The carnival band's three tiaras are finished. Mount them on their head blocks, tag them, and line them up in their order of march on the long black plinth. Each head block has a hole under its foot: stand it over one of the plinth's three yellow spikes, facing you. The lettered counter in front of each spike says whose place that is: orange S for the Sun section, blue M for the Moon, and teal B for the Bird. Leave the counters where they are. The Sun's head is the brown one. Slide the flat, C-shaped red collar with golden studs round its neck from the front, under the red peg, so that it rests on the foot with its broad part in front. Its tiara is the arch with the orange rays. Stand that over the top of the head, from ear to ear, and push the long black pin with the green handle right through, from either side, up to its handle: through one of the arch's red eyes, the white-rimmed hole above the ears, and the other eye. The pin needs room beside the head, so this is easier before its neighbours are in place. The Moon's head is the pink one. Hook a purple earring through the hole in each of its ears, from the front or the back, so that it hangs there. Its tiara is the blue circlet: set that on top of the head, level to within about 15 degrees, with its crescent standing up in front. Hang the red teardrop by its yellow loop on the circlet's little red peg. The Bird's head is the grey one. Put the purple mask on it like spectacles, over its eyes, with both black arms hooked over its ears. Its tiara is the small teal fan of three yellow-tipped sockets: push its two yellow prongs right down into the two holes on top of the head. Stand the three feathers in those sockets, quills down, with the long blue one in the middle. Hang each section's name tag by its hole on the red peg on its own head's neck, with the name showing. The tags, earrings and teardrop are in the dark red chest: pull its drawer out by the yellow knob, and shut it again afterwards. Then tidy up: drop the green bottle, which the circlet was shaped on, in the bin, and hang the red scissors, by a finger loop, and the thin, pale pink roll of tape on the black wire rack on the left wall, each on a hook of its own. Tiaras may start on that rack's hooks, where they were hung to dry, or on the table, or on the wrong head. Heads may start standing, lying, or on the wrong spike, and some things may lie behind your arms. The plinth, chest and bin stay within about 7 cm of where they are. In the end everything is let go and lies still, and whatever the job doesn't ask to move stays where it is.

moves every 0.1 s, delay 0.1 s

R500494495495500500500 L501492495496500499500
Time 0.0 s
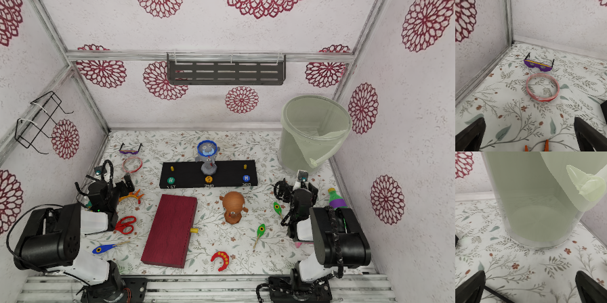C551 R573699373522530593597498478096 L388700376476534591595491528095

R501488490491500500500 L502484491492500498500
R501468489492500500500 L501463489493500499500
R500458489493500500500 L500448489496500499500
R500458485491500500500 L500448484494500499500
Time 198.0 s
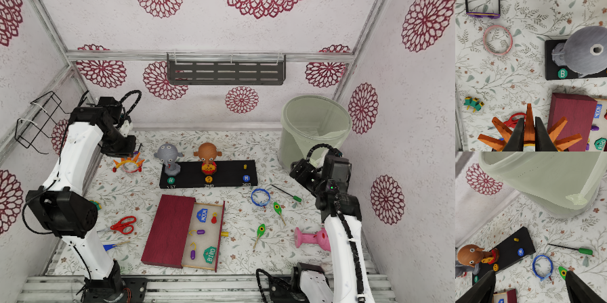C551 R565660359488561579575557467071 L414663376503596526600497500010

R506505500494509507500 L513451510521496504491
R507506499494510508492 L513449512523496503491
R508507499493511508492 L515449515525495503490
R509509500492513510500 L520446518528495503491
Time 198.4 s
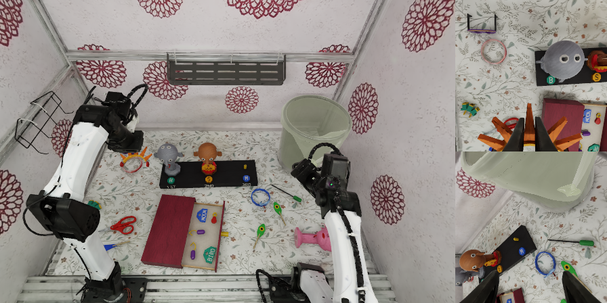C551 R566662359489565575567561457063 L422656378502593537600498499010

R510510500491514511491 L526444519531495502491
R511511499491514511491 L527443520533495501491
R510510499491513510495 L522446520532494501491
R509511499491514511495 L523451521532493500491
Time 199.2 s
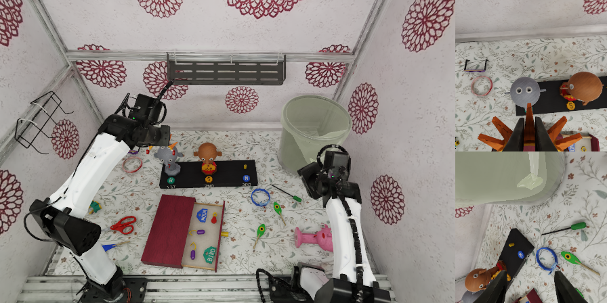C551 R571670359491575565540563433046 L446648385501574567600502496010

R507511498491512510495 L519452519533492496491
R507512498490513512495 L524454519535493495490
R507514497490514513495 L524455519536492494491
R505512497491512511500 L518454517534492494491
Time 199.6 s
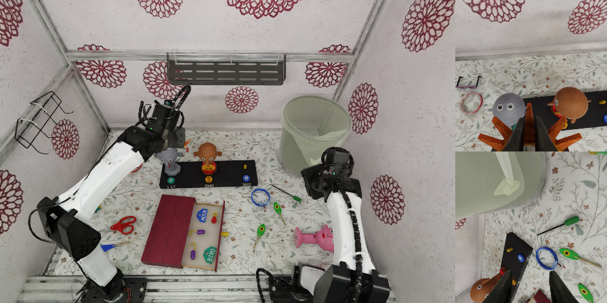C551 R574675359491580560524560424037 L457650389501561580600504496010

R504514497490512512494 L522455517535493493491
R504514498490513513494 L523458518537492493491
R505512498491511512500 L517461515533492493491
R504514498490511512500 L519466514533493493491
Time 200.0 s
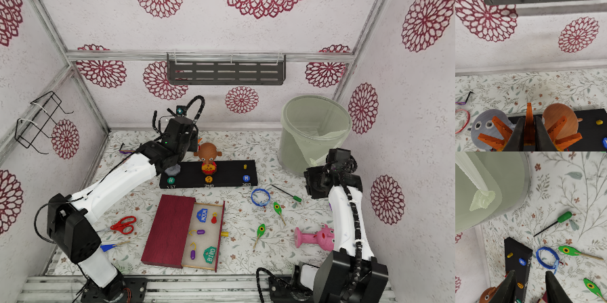C551 R576679359489584554508555417032 L467652392502543590600504496010

R504514497490512513500 L520472516534493492491
R503513498491511512500 L516479514530493493491
R502514497491511512500 L516488512528493494491
R501514497490511512500 L514488510528493493491
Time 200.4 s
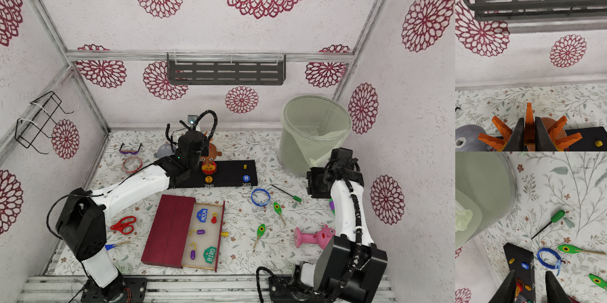C551 R578684359486586549493548413032 L476658395502526596600504496010

R502515497490511512500 L512489508528493493491
R503518497489513514500 L510495506524494494491
R503520497488514515500 L507498505520495495491
R501516497490512513500 L501488503517495494490
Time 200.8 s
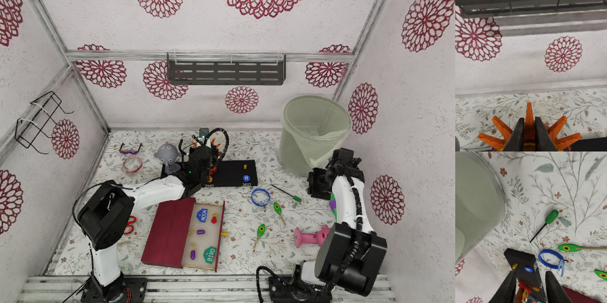C551 R580689360482588543477539411032 L482669398502513599600506497010

R500518497489512514500 L496476501514495493490
R500521497488514515500 L495475499511496494491
R500527498486516517500 L494476499509496494491
R499529498486517518500 L494478499508496495491
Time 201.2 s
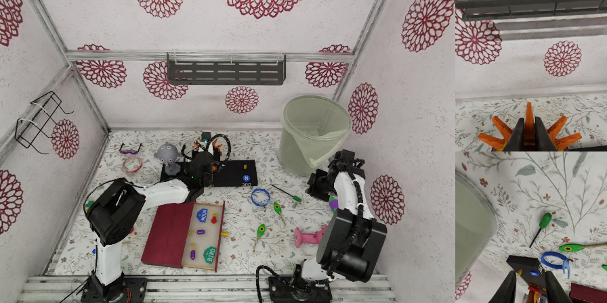C551 R581696360476590537462526412032 L483668399502507600600505498010

R498519498489513514500 L494480499507496495491
R498516499491511512500 L494481499507496496491
R497514500492509510500 L495483499506496496491
R497515500493509510500 L496486499504497497491
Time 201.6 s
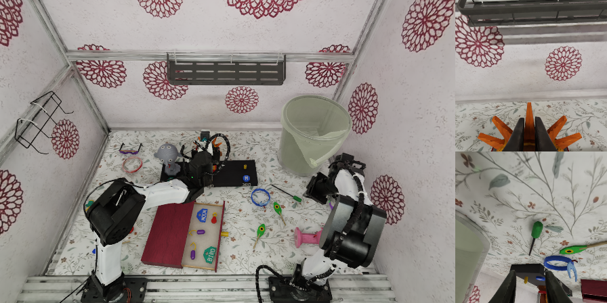C551 R582702360470590533449514415032 L482665399499503600600503501010

R497514498493508509500 L498491499503499498491
R497510497494506508500 L499493500
R496511496494505507500 L500495500
R496512495493504507500 L500497500
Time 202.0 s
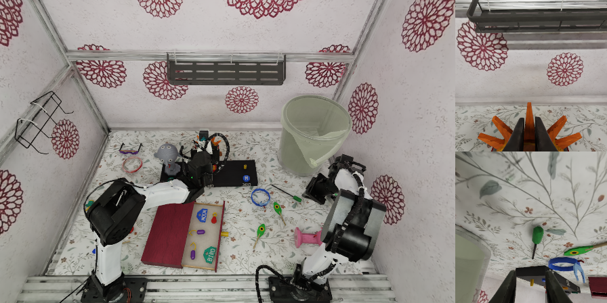C551 R582706361468589532443509418032 L481664398498500600600501502010

R496512495493504507500 L500498500
R495513494493504507500
R496509494494503506500
R496506494495502504500
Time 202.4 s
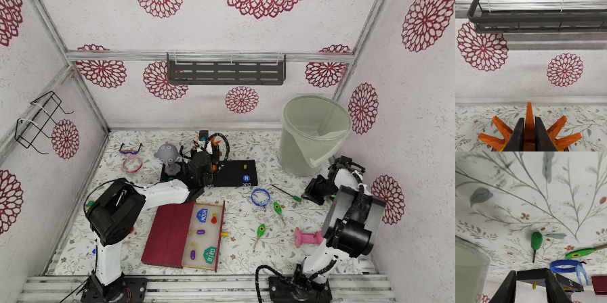C551 R582708362466589530441505419031 L481664398498500600600501502010

R496504493495502504500
R496504493496501504500
R496504493496501504500
R496504493496501504500
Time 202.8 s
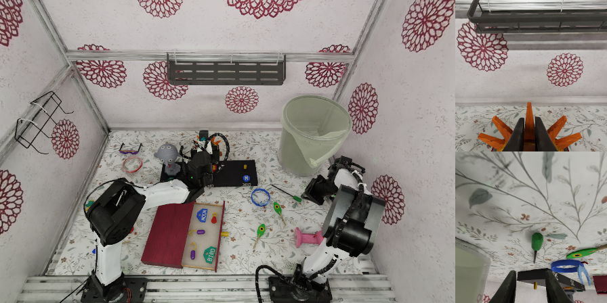C551 R582708362465589530440504420031 L481664398498500600600501502010

R495504493495501503500
R496503494496500502500
R497502495497500502500
R498500497
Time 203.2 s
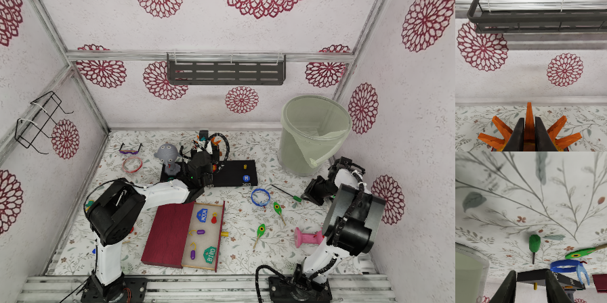C551 R581709361464589528440501420031 L481664398498500600600501502010

R498500499
hold
hold
hold
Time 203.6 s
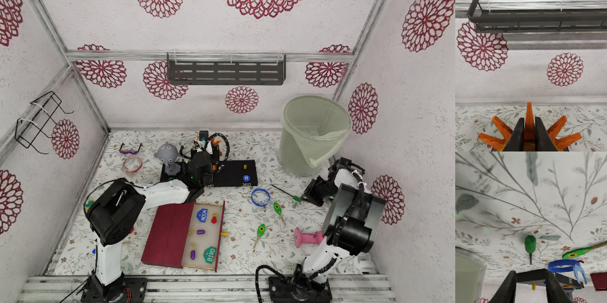C551 R581709360463589528440500420031 L481664398498500600600501502010

L500498499
L500498500
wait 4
R496508506501500499500
R493514510
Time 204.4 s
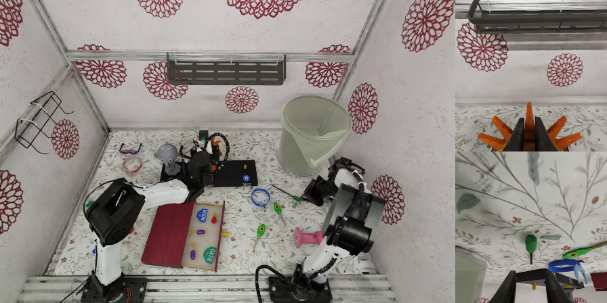C551 R581710360463589527439499421031 L481663398498500600600501502010

R491518512502500499500
R490520509
R492519506
R494516505
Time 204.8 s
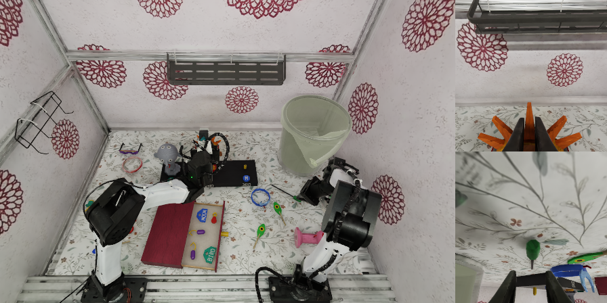C551 R578714363463589528440500420031 L481663398498500600600501502010

R496513504
R496512502500500500500
R495512500
R494512498
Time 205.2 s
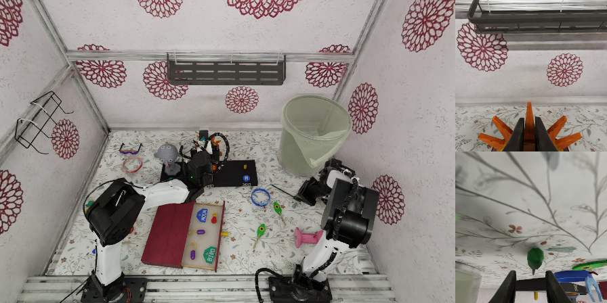C551 R577717365463588528439500421031 L481663398498500600600501502010

R493512497499499500500
R494510498
R496508498
R497506498
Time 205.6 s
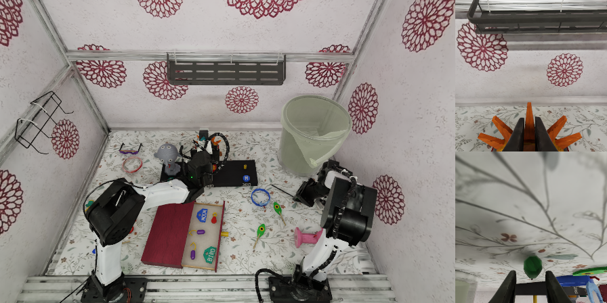C551 R576719365462588528440499420031 L481663398498500600600501502010

R497505497
R497504497
R497505497499499499477
R498503498499499499477
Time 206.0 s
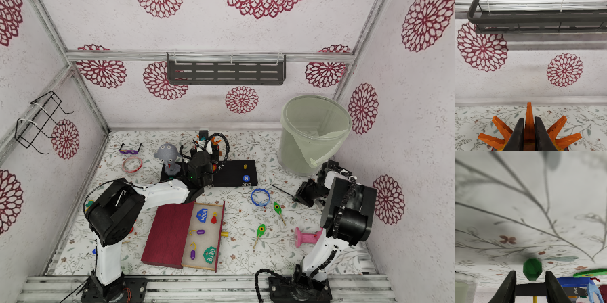C551 R575720364462588527440499420020 L481663398498500600600501502010

R500502499500500499488
R501502499499500499494
R501502498499500499494
R501501498499500499494
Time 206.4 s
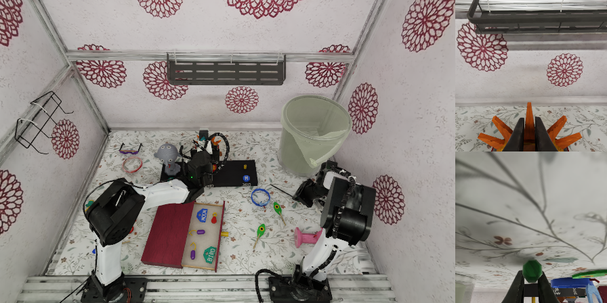C551 R575720364462588528440499420015 L481663398498500600600501502010

R501501498
R501501498
R501501498
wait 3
R500487498
R500472497499500500490
R497456494503497499490
R494442494509495498490
R487439494518491496490
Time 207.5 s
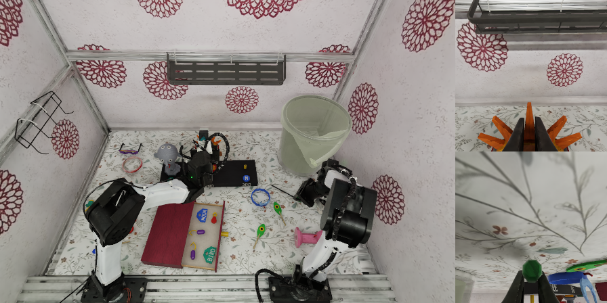C551 R575713362464589527441500419015 L481663398498500600600501502010

R480443494522488496490
R474456497524486496490
R471465502524485496490
R470471513526485496490
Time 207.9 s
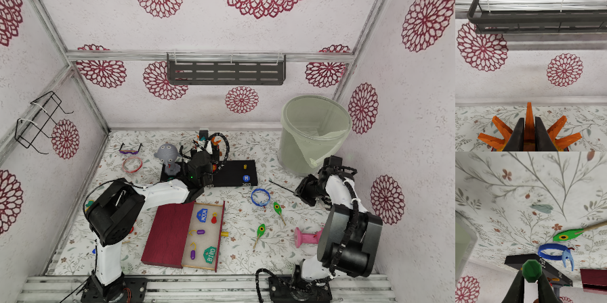C551 R569700358466586538450518415015 L481663398498500600600501502010

R471471522529485496490
R471470531531485496490
R471469536532484496490
R470467543533484495490
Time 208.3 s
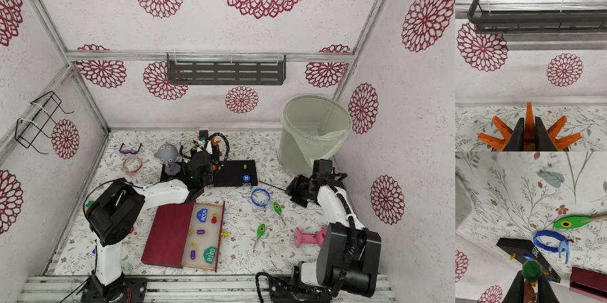C551 R559698361464579549464536414015 L481663398498500600600501502010

R470465546534484495490
R470463549535485495490
R471464551534486495490
R478469543528489496490
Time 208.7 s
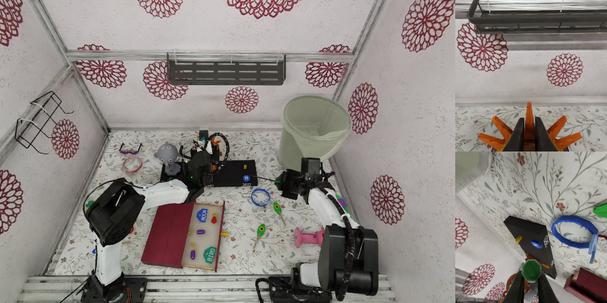C551 R550694372459569560478557421015 L481663398498500600600501502010

R478469544527490496490
R477466545527490496490
R476465546527490496490
R474461547527491497490
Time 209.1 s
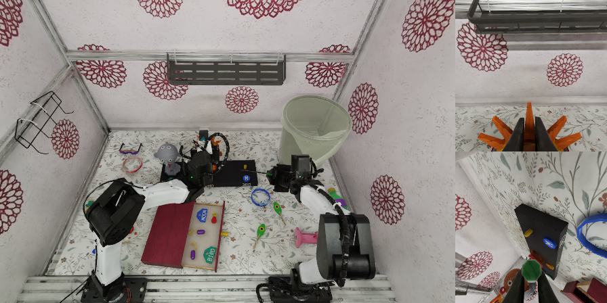C551 R542695380455563564488566426015 L481663398498500600600501502010

R476456546527492497490
R477456543526492498490
R480458538524493498490
R484461533521494498490
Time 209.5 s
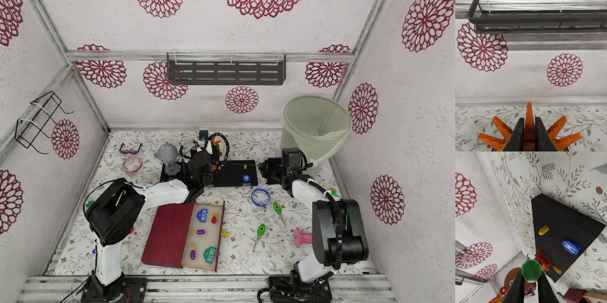C551 R536692389452556568494575434015 L481663398498500600600501502010

R485463529519495499490
R487465526518496499490
R488466523517496500490
R489468522516496500490
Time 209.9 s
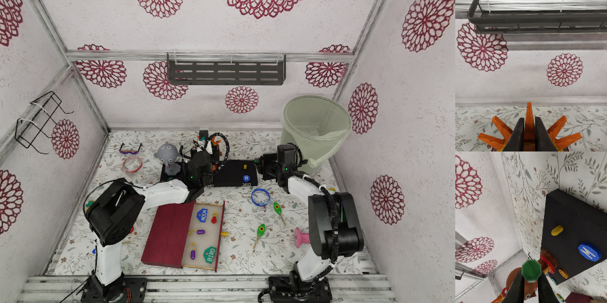C551 R532691392451553569497578438015 L481663398498500600600501502010

R489467522516496500490
R489466522516496500490
R489466520515496500490
R492467518515497501490
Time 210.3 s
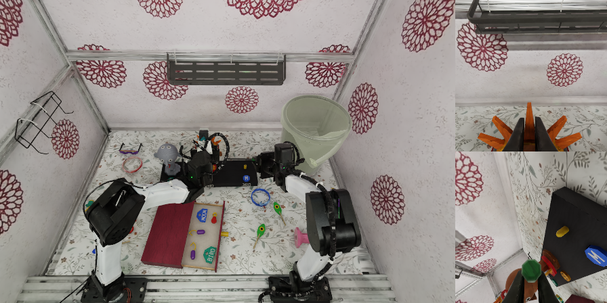C551 R530691394450552570499580440015 L481663398498500600600501502010

R494467517514497501490
R495469515514497501490
R495470515513497501490
R495469514513498501490
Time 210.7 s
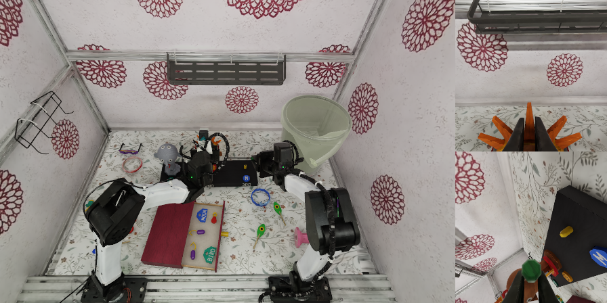C551 R530690395450551570499580440015 L481663398498500600600501502010

R495469514513498501490
R496472513512498501490
R497478509509498501490
R498487505506499501490
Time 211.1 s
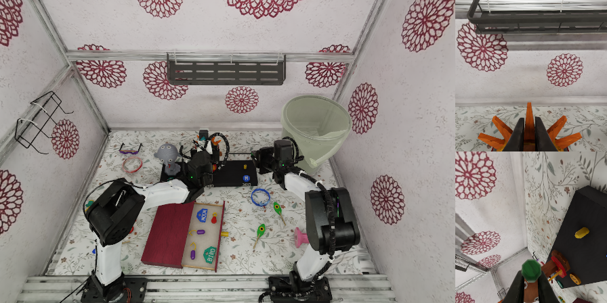C551 R529684399450545574499585448015 L481663398498500600600501502010

R499494501
R499497499
hold
R499501498
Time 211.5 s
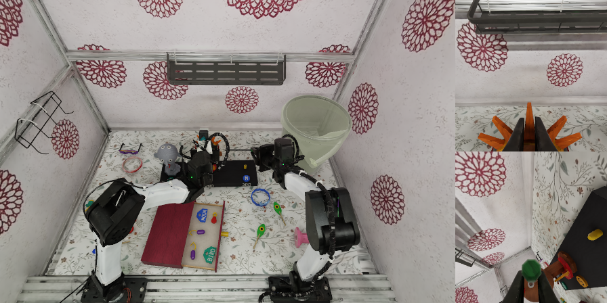C551 R529682399449542575499587451015 L481663398498500600600501502010

R499501498
R500501498
R500501498
R500501498
R500501498
R500501498
R500502498
R500501498 L500505500
R500501499 L499509500499501499491
L499512501
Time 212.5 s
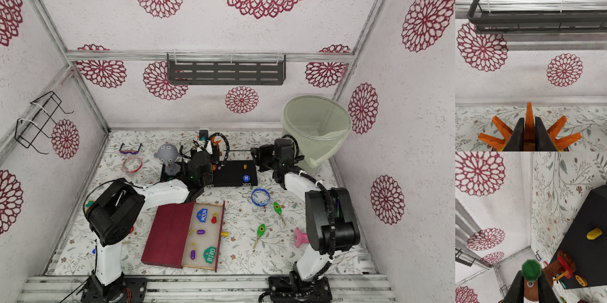C551 R529683399449542575499587450015 L481663398498500600600501502010

L499515501
L499515500
L499518500499501500491
L499523500
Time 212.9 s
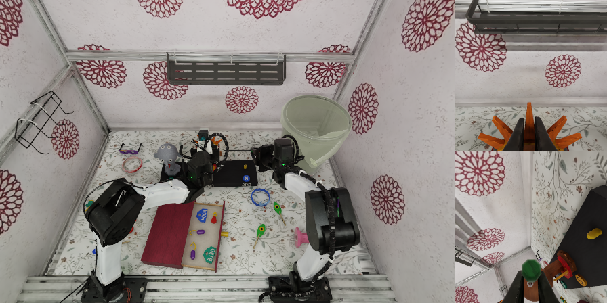C551 R529683399449542575499587450015 L482663398499500600600499501010

L498525500
L498525501
L498522501
L498518501
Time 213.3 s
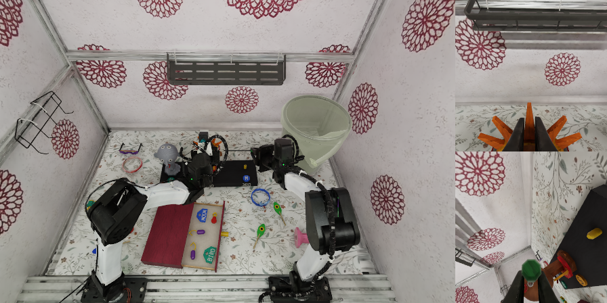C551 R529683399449542575499587450015 L482665398500500600600499500010

L497516500
L497516500
L497517500
L498515501
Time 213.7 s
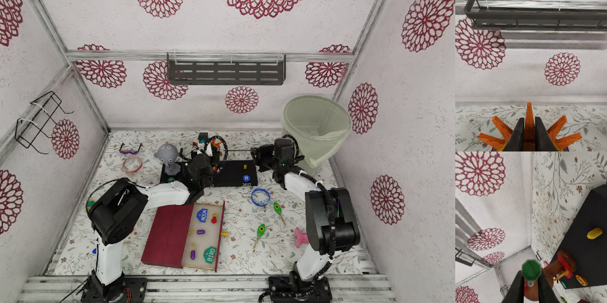C551 R529683399449542575499587450015 L482667398500500600600499500010

L499510501
L499503501
hold
hold
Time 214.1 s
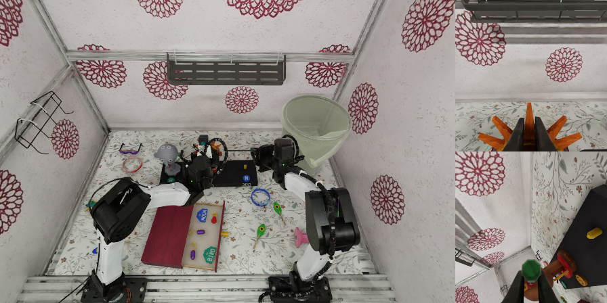C551 R529683399449542575499587450015 L481669398500501600600500500010

R499502498495500500490
R497504496490501500490
R495501498491501501490
R494494501494501501490
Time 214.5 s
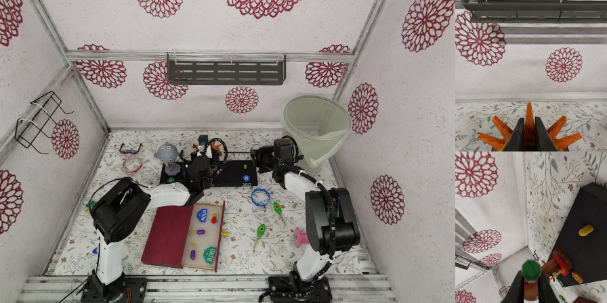C551 R528685397448548571499583444015 L481669398500501600600500500010

R495492502497501501490
R495492503
R497493503
R499492504
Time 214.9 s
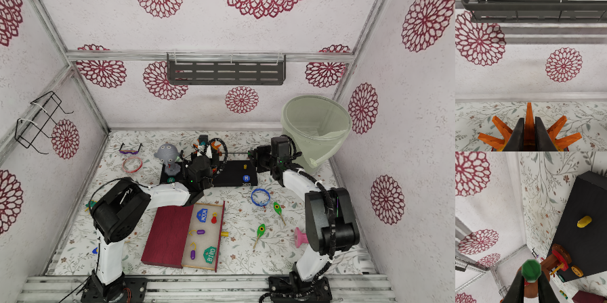C551 R525684397447550569498580441015 L481669398500501600600500500010

R501492505
R501492505
R501491506
R501491506
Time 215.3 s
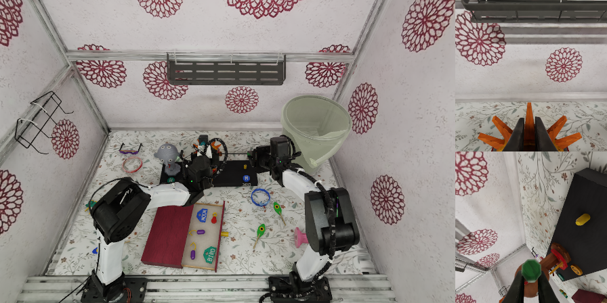C551 R525684397448550569498580440015 L481669398500501600600500500010

R501492505
R501495503
hold
hold
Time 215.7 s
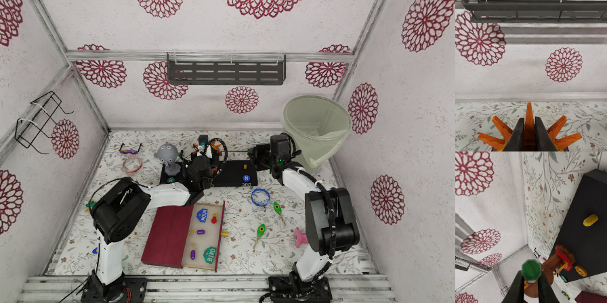C551 R526682398448549570498581442015 L481669398500501600600500500010

hold
R499499501501501500490
R499497503503501499490
R497494505506501500490
R495490506510500500490
R493494504515500500490
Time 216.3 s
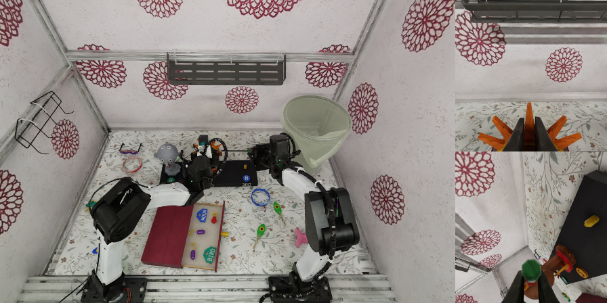C551 R525681399449547572498583444015 L481669398500501600600500500010

R493502499518500500490
R495506497514501500490
R495506498505500500490
R494500500499500499490
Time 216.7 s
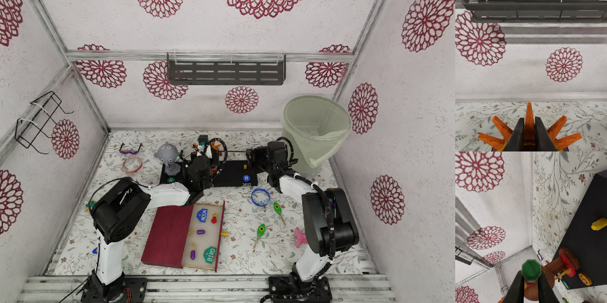C551 R523683398450540577497588453015 L481670398500501600600500500010

R495505499493500499490
R493502500494500499490
R492500500496500500490
R493501500
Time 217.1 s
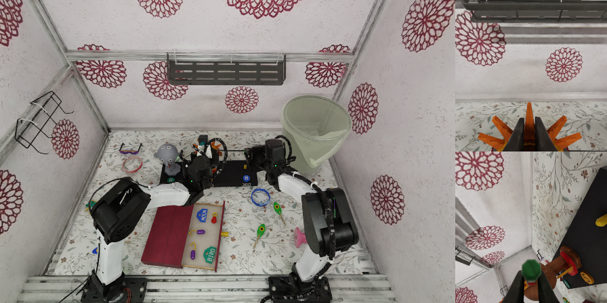C551 R522682398450543575498586449015 L481669398500501600600500500010

R495501500
R498502500
R498502500
R498501500
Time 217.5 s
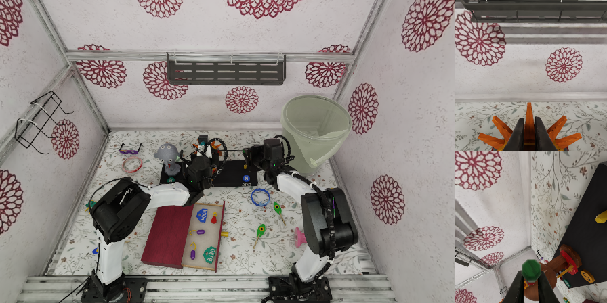C551 R521682398450544575498586448015 L481669398500501600600500500010

R498501500
R498501500
R498501501
R498501501
R499501501
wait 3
R495499501502502499490
R491498501503504499490
R486498500504504499490
R485499499504504499490
R484500499504503499490
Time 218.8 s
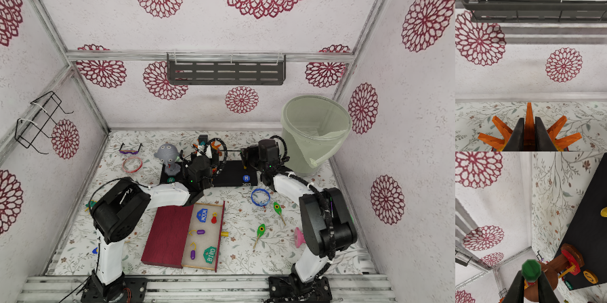C551 R517682397453543577498587450015 L481669398500501600600499500010

R483501499503502500490
R483502500
R481503499500500501490
R478503499
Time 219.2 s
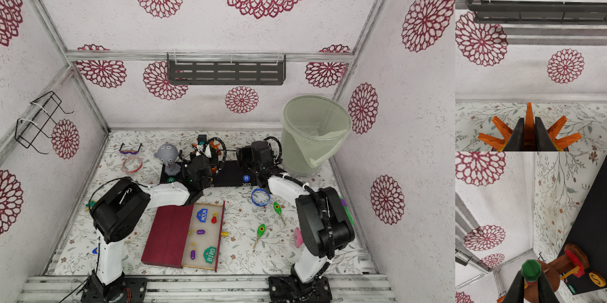C551 R513681397456542579497588452015 L480669399498500600600499502010

R476503499 L503502499
R474504498 L504503498
R473504497500497501490 L506505498498503502491
R471505496500496501490 L508505497498503502491
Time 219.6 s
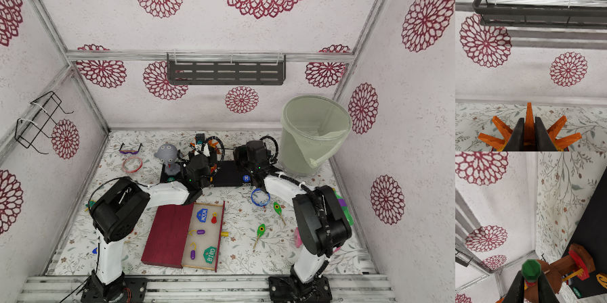C551 R511680398459541581496588453015 L479668400496499600600497504010

R467506496499495501490 L508506497498503502491
R463507495499493502490 L508506497498503502491
R461508495498492503490 L508506497498503502491
R459509493497491504490 L508506496498504503491
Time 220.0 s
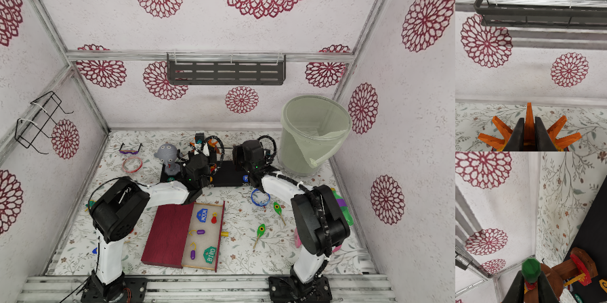C551 R510680399463541583497589455015 L478668400496499600600497504010

R457509492497490505490 L509506496498504503491
R455509491496489506490 L509506495498504503491
R452509490496488507490 L510507495498504503491
R450509489496487508490 L510507495498504503491
